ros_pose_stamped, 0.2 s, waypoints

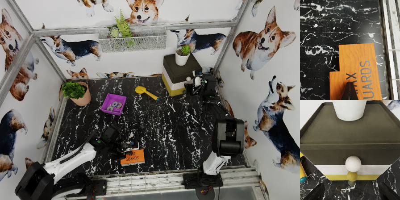R 514 -318 186, 87 21 -44, 24 -97 0, 81. L 151 74 72, -2 -61 -80, -100 -1 4, 0. Camera -110 -26 954, 56 -3 -83, -6 -100 -1
right_pose: {position: {x: 0.5144, y: -0.3176, z: 0.1864}, orientation: {x: -0.843, y: -0.100, z: -0.524, w: 0.065}}
right_gripper: {position: 0.0815}
left_pose: {position: {x: 0.1505, y: 0.0735, z: 0.0716}, orientation: {x: 0.678, y: -0.661, z: 0.216, w: 0.236}}
left_gripper: {position: 0.0000}

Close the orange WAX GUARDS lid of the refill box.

right_gripper: {position: 0.0823}
left_pose: {position: {x: 0.1526, y: 0.0683, z: 0.1051}, orientation: {x: 0.668, y: -0.662, z: 0.237, w: 0.242}}
